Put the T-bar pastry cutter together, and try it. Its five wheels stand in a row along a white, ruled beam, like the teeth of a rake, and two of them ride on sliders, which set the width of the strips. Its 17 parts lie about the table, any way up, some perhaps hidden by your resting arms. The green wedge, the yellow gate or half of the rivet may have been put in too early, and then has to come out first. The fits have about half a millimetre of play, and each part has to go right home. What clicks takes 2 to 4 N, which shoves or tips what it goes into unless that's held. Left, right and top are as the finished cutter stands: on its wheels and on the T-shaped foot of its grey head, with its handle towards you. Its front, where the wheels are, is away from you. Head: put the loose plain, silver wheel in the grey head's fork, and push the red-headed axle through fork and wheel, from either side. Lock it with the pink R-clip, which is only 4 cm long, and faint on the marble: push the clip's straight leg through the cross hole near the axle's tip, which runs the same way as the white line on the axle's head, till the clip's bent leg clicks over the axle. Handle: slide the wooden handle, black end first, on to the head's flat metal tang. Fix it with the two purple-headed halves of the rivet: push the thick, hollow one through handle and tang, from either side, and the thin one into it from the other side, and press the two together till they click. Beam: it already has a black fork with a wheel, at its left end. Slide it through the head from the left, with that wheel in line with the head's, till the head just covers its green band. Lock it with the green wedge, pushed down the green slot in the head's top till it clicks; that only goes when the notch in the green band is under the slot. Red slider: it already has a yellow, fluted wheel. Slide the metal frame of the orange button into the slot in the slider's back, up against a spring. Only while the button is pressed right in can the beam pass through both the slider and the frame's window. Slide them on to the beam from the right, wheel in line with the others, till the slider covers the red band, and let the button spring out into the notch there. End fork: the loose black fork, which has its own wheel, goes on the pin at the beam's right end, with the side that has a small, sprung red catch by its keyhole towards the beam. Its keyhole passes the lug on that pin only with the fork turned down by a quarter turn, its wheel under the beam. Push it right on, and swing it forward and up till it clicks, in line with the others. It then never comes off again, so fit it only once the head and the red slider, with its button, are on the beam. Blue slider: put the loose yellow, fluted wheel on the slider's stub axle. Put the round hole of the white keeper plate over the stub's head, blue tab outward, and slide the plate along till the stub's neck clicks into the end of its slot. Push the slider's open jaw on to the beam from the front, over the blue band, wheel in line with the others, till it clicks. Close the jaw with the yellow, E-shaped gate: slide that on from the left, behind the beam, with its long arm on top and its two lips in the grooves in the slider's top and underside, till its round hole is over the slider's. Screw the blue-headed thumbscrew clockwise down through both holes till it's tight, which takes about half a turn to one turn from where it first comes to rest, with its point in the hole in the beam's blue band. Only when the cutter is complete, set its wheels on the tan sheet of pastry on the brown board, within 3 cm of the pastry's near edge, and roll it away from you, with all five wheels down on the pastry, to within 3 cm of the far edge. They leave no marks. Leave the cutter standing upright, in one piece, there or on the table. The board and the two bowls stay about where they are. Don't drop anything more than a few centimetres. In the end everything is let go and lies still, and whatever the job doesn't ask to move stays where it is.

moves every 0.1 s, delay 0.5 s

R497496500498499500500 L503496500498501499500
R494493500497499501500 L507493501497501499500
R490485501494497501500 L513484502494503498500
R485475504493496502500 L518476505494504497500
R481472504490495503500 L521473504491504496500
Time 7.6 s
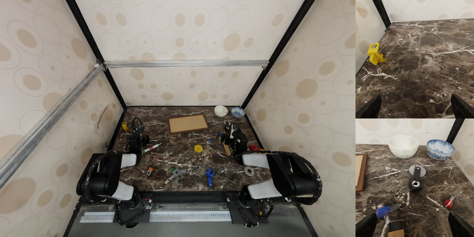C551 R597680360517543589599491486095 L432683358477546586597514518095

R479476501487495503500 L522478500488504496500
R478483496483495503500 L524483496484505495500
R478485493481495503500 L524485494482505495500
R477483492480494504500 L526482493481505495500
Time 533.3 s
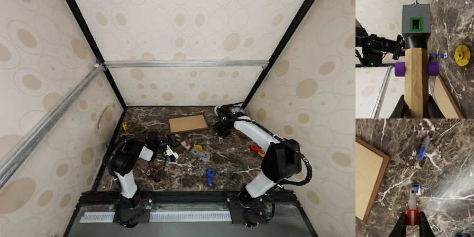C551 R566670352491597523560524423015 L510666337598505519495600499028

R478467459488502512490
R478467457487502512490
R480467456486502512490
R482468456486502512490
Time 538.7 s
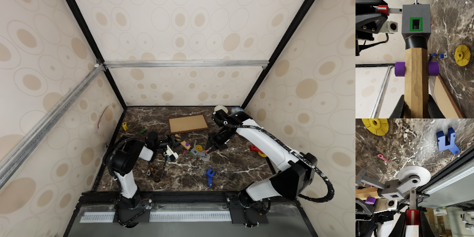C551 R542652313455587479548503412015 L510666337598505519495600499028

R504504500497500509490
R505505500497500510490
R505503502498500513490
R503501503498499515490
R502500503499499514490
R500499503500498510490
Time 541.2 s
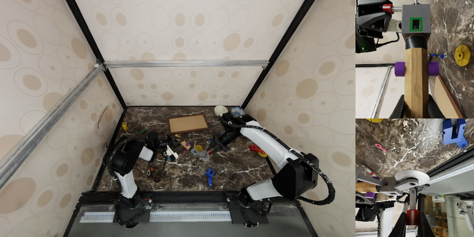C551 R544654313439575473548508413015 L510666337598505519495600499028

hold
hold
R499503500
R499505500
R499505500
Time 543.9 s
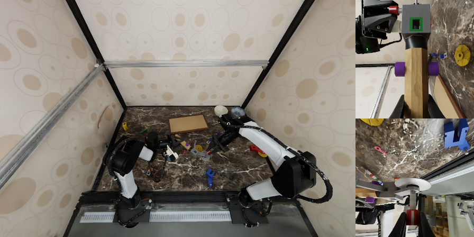C551 R544657314438574473547507412015 L510666337598505519495600499028

R498500499
R498500499
R498501499
R498501499
R498502499
R498502499
R498502499
R498501499
R498501499
R498500499
R498500499
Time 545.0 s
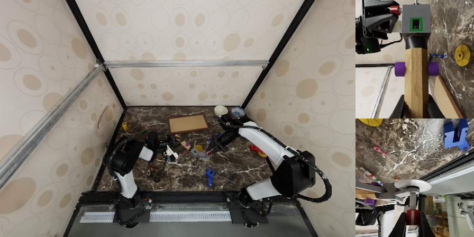C551 R544657314439574473547507412015 L510666337598505519495600499028

R498500499
R498500499
R498500499
R498500499
R498500499
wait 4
R498500500500500496490
R497501500501500492490
R497501500501500489490
R498500503502501486490 L501499501
R500499504502502490490 L500499502
R501499504502502494490 L500499502
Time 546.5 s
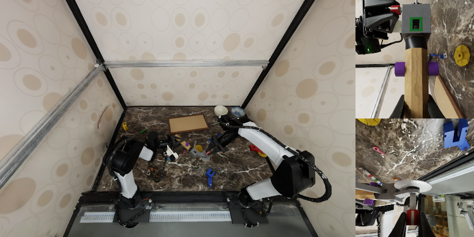C551 R544658313439574472548506412015 L510666337598505518495600500028

R502500504502502497490 L500499502
R502501504502502498490 L500499502
R502502504502502498490 L500499502
R502504504502501498490 L500500502
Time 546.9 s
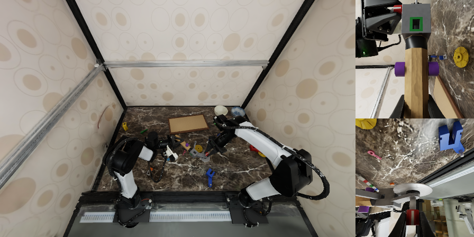C551 R542659312448580471550501414015 L510666336598505517495600499028

R502502504
R502502504
R502502504
R502502504
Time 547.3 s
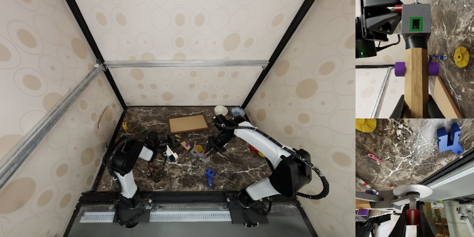C551 R542660312448581471549500413015 L510666336598505517495600499028

R502502504
R502502503
R502501503
R502500502
R502499500
R501499500
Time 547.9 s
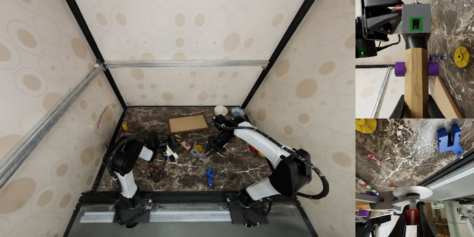C551 R542660312449581471549501413015 L510666337598505517495600499028

hold
R502499500
R501499500
R501499500
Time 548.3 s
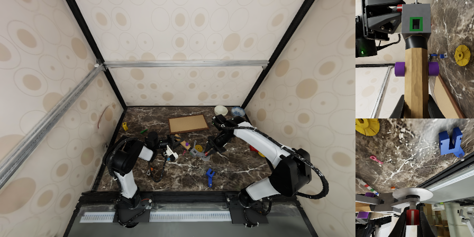C551 R542661313449582473549501413015 L510666337598505519495600500028

R501499500
R502499500
R502498500
R501501500
R501504499
R500506499
R500507499
R500506500
R500506499
R500505499
R500503499
L501497499
L501497499
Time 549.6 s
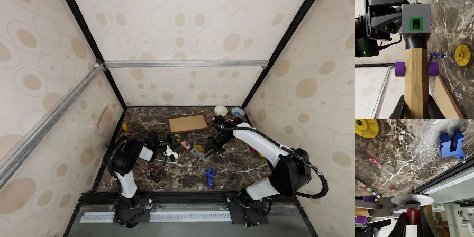C551 R542663313449582473549501413015 L510666337598505519495600500028

L501497500
L500497500
L501497500
L501497500
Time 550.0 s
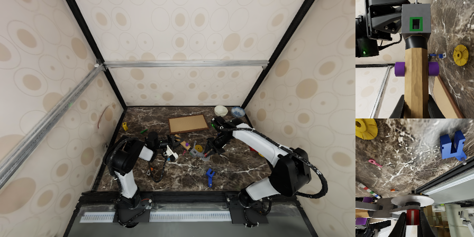C551 R542664313449582473549501413015 L510667337598506518494600499028

L501496500
L501496500
L501496500
L501496500
L500496500
R501498499 L501496500
R501497499 L501496500
R501497499 L501496500
R501497499 L501496500
R501497499 L501496500
R501497499 L500496500
R501497499 L500496500
R501497499 L500496500
R501497500 L500496500
R501497500 L500496500
R500497500 L500496500
R500498500 L500496501
R500498500 L500497501
R500498501 L500497501
R500498501 L500497501
L500497501
R500498501 L500497501
R500498501 L500497501
L500497501
L500498501
L499498501
L500498501
hold
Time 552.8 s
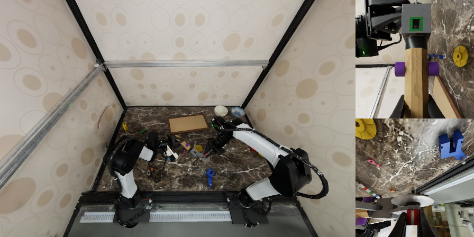C551 R542664312450582473549501413015 L510667337598505518495600499028

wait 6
R500500500500500500514
R500500500500500500511
R500500500500500500509
hold
hold
hold
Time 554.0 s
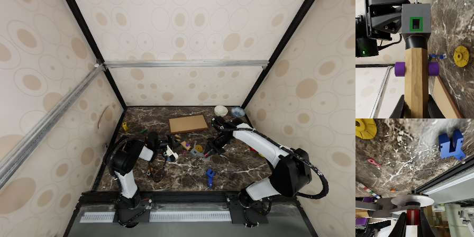C551 R542663312450582473549501413016 L510666337598505518495600499028

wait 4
R503496502
R506491503
R512481498500500500512
R517473493499500500512 L499504498
R517472479500498499507 L492504503498498501490
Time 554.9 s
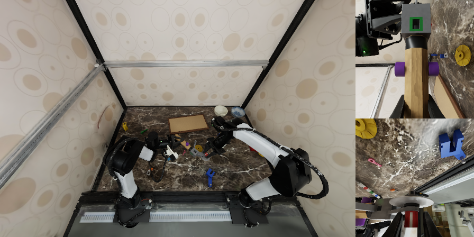C551 R542663312450582473549501413026 L510666337598505519495600499028

R513471465501496498500 L485502508498496501490
R511473456501495497500 L480501512498494501490
R505481453501492496500 L471499517498491501490
R501490454500491494500 L465498519497490501490
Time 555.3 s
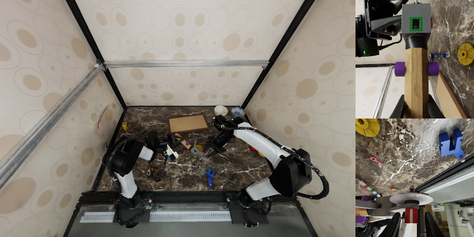C551 R543660313449582473549501413037 L511664338598504519496600501028

R498496456500490492500 L461498519497489501490
R500500471500494493500 L472502512496493501490
R498505482501494493500 L472503509496494501490
R494510489503493492500 L469503508495494501490
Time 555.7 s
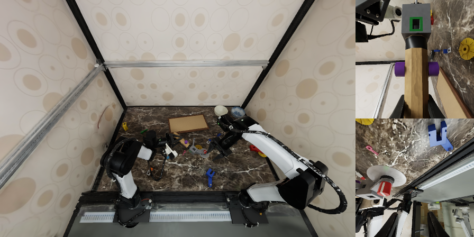C551 R545650303450583474554507416038 L506663341597503524496600502028

R488512489504490491500 L461500512496491501490
R490511496503493493500 L470501508497493501490
R487514509505494494500 L471502505497494501490
R483516519507492495500 L469503505496494500490
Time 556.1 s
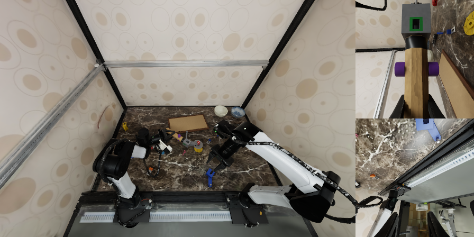C551 R543648292457585470564506423038 L496660348593503536496600502028

R477519523508489496500 L460501507496491500490
R483515519507491497500 L469502505496493500490
R484516524507491498500 L471502502496494500490
R483517529508490498500 L469502501496493500490
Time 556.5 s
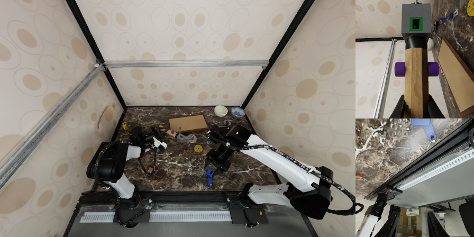C551 R540652287467588467572501431038 L485657352589503545496600501028

R479522536508488497500 L460500502496491500490
R485518528506490498500 L469502501496493500490
R487518529506491498500 L470503499496494500490
R488518532506491498500 L468503497496493499490
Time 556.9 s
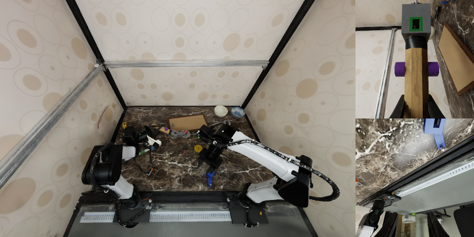C551 R534657292474591467578500438038 L474654355584503554496600501028

R485522539506491498500 L460500497496491499490
R490519531505493498500 L469501497497493499490
R493519533505494498500 L471503495496494499490
R493518536505494498500 L469503493495493499490
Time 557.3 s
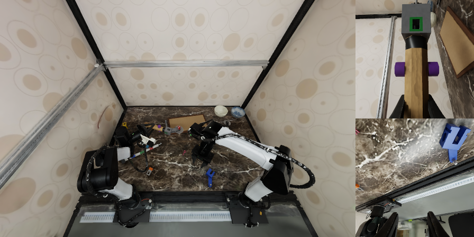C551 R528663300480593468584500446038 L463652357578503563496600500028

R490522542505493498500 L460501492496490498490
R495520532504495497500 L470502494496493499490
R497521531503495497500 L472503492496493498490
R497520534503495498500 L470504489495493498490
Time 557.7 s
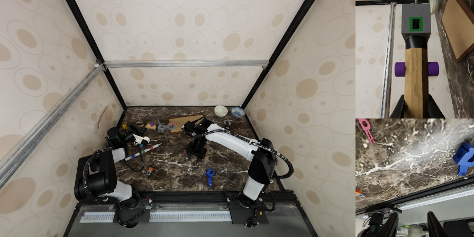C551 R523669308484594470588500453038 L452649357571503571495600501028

R495524540503495498500 L462500487496490498490
R500521530502496497500 L471502490496493498490
R502521525501497496500 L481506492496496498490
R503518522501497497500 L488508493496498497490
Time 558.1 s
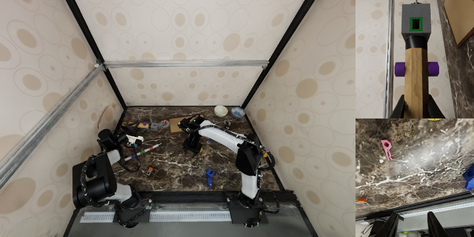C551 R519675317487595471590500457038 L441647356562503578495600500028

R502518523501498497500 L487506493497497498490
R505518520501499497500 L488505493497497498490
R506516517500499497500 L491505493497498498490
R505514515500499497500 L493507494496499497490
